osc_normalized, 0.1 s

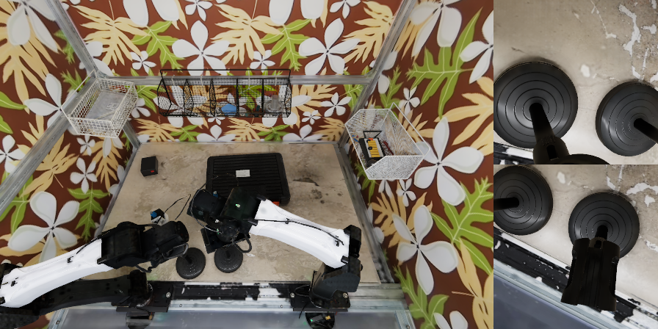R 112 10 259, 8 22 -97, 41 -90 -17, 74. L 115 161 188, 34 -14 -93, 37 -89 26, 34. Camera -101 -70 889, 62 2 -79, 1 -100 -2

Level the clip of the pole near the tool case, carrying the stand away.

[0.001, 0.002, -0.005, -0.003, 0.004, -0.010, -0.65, 0.006, 0.007, 0.038, -0.004, -0.004, -0.001, 0.41]
